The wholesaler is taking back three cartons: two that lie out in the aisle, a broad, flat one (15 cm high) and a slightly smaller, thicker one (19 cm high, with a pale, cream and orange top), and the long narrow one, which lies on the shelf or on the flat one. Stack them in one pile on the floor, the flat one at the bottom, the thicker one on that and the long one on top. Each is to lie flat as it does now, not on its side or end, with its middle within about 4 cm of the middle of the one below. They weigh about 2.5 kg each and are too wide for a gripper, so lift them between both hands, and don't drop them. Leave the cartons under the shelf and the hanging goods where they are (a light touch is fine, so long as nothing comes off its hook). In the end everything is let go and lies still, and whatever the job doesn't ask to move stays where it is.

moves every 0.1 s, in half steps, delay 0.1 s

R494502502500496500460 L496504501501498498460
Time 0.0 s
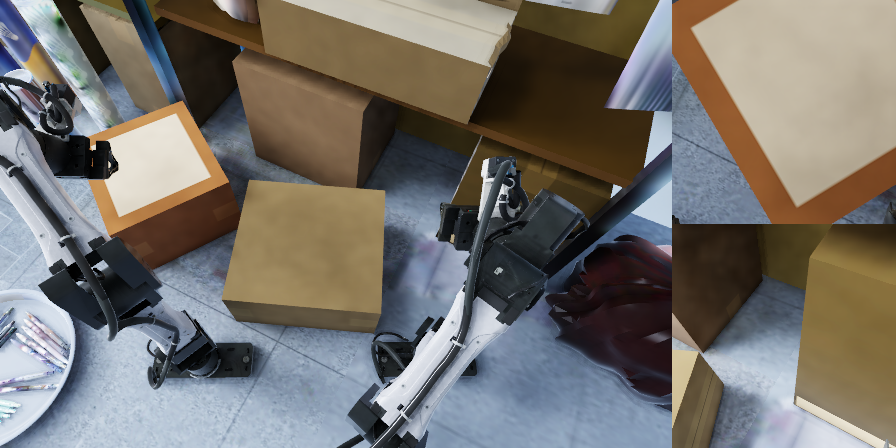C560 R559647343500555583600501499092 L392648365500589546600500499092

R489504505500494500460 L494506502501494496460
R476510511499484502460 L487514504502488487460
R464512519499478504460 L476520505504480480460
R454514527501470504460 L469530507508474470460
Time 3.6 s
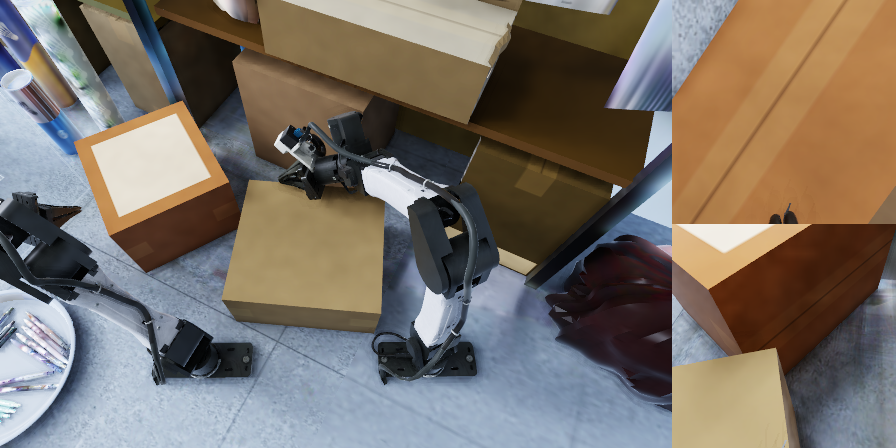C560 R471682382412545514522513597000 L369684365548560564501427568000

R418494525510466520500 L495522512500480465500
R420492525510468520500 L495520512500480465500
R427496529510470520500 L495518512498482467500
R454494520509478516500 L494514508501486475500
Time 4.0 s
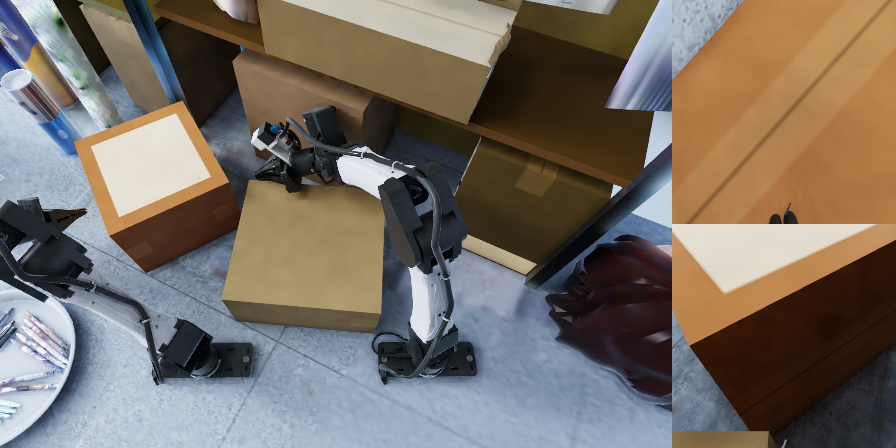C560 R456683386407537500504510599000 L369689366553553566482431570000

R465496521509482514500 L494510508502486479500
R470500524508486512500 L494510508502488480500
R471504528506486513500 L495510506500488479500
R479506527505490511500 L494510506500488481500
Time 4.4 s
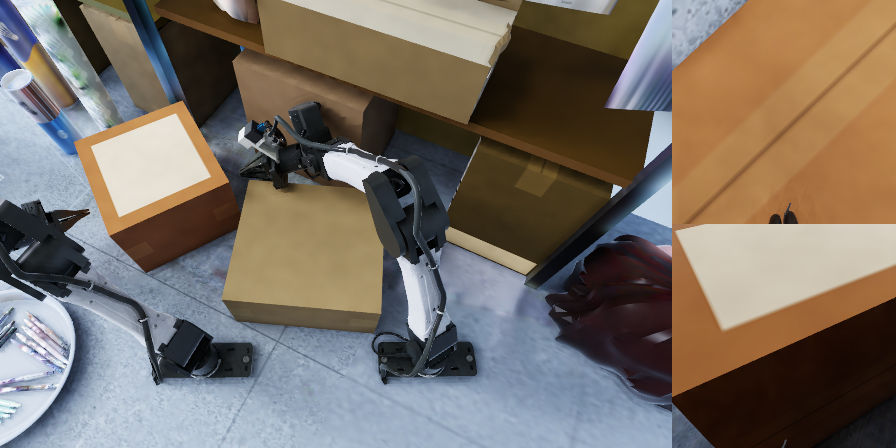C560 R450683387406533494496507600000 L370690367554550567475433570000

R485510527502492508500 L494508506502490485500
R490514528502494506500 L494506506502490485500
R495514525501496504500 L493506504503492489500
R499510525502496506500 L493506504503492489500
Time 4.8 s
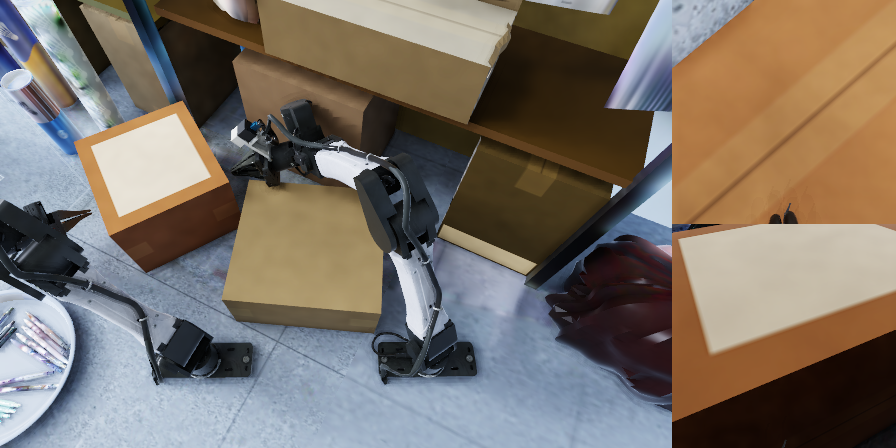C560 R446683388405530490491505599000 L370691367555549568470436571000

R497514526502496506500 L493506504503492489500
R494514527504494505500 L495508506502492487500
R497516526504496505500 L495506504503492489500
R504516526 L493504504503494491500
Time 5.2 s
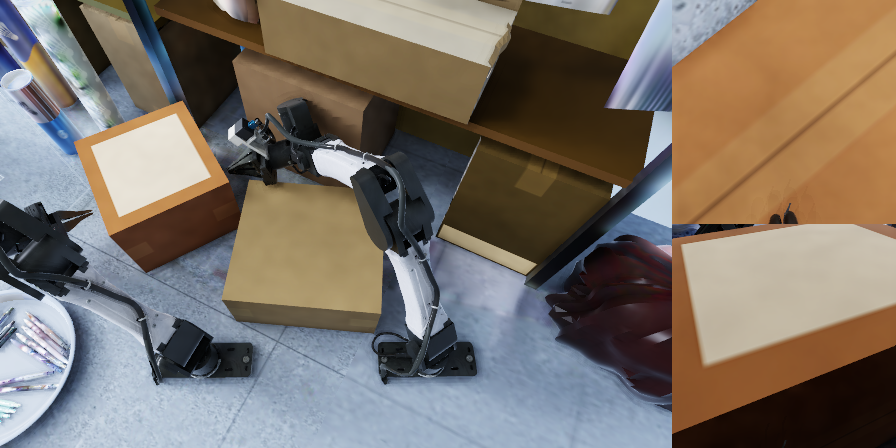C560 R444683388405527488488504599000 L370692368556547568466438571000

R507518523 L493502504504494493500
R509518522 L491502505505494494500
R509518522 L491500505505494496500
R509516522 L492500502503496495500
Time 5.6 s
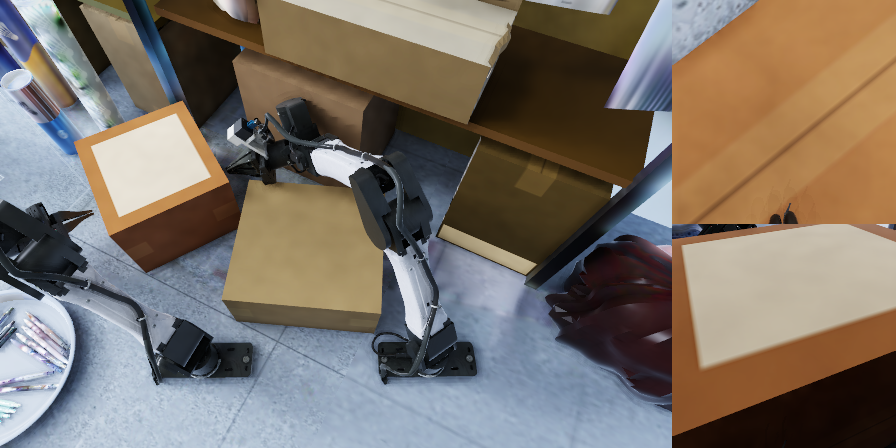C560 R443683388405527487488504599000 L370693368556546569465438570000

R509516522 L496500501
R512516519 L496502501
R514516517 L496496501
R514516517499506496500 L498496501
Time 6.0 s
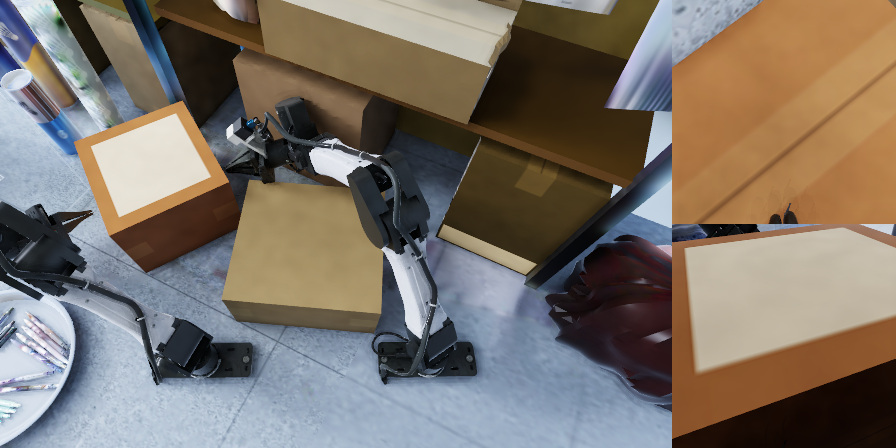C560 R443683389404525486486502599000 L369693368556544570462438569000

R513516515497506497500 L498496501
R513516515497504497500
R512514513497504497500
R510514512497504497500
